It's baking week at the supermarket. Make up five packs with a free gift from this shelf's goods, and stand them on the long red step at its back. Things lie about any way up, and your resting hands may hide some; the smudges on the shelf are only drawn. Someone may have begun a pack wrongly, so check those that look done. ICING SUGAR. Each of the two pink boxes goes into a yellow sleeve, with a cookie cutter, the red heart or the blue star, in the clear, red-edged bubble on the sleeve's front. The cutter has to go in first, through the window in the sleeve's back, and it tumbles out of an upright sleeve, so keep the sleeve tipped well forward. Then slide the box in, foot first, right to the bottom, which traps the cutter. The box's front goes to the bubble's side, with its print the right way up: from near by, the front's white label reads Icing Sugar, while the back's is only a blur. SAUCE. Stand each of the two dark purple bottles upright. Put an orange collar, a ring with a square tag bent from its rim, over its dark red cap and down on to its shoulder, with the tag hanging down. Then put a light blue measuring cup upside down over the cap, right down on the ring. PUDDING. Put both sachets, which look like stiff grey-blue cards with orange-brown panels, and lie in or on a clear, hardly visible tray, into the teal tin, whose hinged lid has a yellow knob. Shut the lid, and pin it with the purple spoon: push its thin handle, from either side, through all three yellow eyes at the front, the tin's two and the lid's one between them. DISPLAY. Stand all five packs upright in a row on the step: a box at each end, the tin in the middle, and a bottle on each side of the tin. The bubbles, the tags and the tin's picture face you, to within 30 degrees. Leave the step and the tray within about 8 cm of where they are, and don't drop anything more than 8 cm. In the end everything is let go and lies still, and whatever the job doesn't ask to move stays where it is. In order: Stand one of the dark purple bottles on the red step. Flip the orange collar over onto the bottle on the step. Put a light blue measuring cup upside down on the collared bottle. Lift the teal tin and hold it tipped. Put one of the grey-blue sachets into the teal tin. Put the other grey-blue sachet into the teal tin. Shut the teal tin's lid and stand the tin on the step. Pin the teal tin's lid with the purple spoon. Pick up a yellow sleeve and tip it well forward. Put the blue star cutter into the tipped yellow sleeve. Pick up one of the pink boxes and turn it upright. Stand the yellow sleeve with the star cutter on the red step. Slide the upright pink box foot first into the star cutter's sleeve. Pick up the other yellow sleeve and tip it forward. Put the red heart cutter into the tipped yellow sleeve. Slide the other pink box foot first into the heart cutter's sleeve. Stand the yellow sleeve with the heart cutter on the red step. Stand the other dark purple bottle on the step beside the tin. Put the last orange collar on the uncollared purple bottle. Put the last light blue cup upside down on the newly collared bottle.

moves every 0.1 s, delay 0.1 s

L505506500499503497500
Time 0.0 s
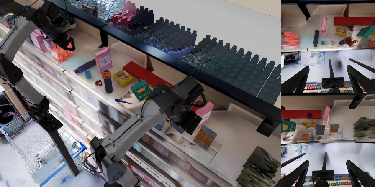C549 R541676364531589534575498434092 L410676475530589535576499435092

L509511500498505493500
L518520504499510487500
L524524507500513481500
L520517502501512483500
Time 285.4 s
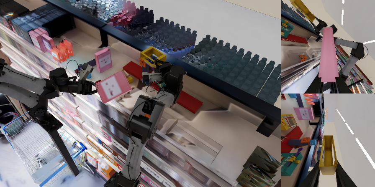C549 R518684454455500589500400500036 L455691414599491493488419443021

L484512515471468503490
L485512517472468503490
L485513517473468503490
L486513516473468503490
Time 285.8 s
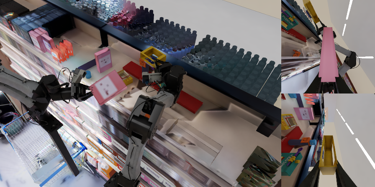C549 R518684454455500589500400500036 L451690408599491510495407464021

L486508516474468501490
R485502494500494500490 L488502517475469500490
R471503489499489500490 L489499516476471499490
R468505488499488500490 L491500516481474500490
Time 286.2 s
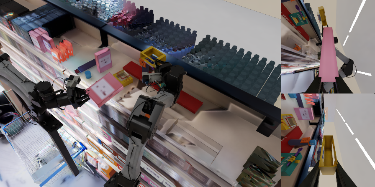C549 R517684454453499588499400499036 L448688406596494526498401484021

R459507483499485501490 L494503515485478501490
R452505479499483500490 L497505512488481501490
R447504476499481501490 L500504508489484501490
R459497479500485500490 L500506507493487502490
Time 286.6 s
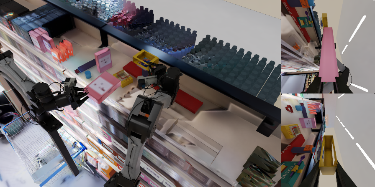C549 R506689451441501581501400501036 L448686406593497537498400498021

R461493479501486500490 L505507512496490502490
R463492478501487500490 L509509516499491503490
R461494478501487500490 L513510516501493504490
R463495479500488500490 L513509513501495504490
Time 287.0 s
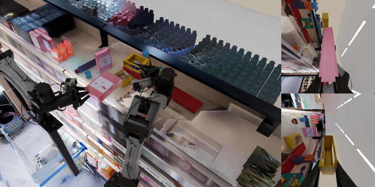C549 R496689447430500572500400500036 L450686409591499542498400501021

R470495482500490500490 L512508509501496503490
R475495483501492500490 L510508508501496503490
R478495485501493500490 L509508509501495503490
R480495485500494501490 L507507510501494503490
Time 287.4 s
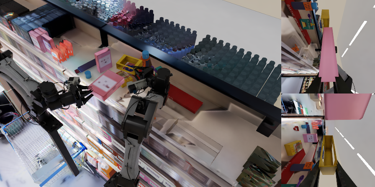C549 R491689445426500567500400500036 L452686410591499541499400500021

R481494486500494501490 L507506510500494502490
R481495486500494501490 L506506510500494502490
R481495486500495500490 L506507510500494502490
R482496486499495500490 L506507510500494502490
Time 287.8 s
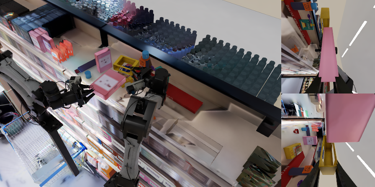C549 R488689444424499564500400499036 L454686411591499542499400501021

R485495487500496500490 L505507509500494503490
R488495488500497500490 L504507508500494503490
R490496489 L503507507500494502490
R490495489 L502509508501494503490
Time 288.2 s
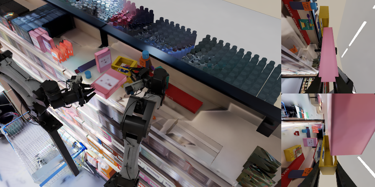C549 R486689444423499563501400500036 L454685412591499542498400501021

R490495489 L502509508501494503490
R491495489 L502510508501494503490
R492495492 L501507507500494503490
R496497496 L499504506500495501490
